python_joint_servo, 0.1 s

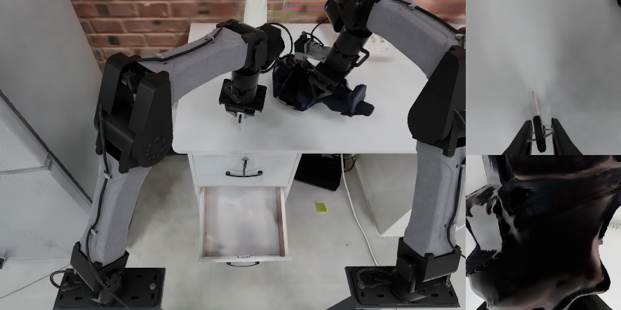R joints 13 122 119 -72 1 -37, 457 -191 524, 24 6 -97, 75 -65 14, 69. L joints -39 125 117 -69 -10 -26, 392 26 490, 28 1 -96, -19 -98 -7, 22. Camera -126 58 1002, 60 -1 -80, -1 -100 1
right.servo_j([0.233, 2.122, 2.074, -1.261, 0.011, -0.643])
right.gripper.move(0.069)
left.servo_j([-0.676, 2.187, 2.042, -1.202, -0.175, -0.459])
left.gripper.move(0.022)

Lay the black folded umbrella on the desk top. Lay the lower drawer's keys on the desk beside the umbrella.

right.servo_j([0.221, 2.184, 2.096, -1.268, -0.016, -0.631])
right.gripper.move(0.058)
left.servo_j([-0.649, 2.226, 2.074, -1.139, -0.117, -0.426])
left.gripper.move(0.011)
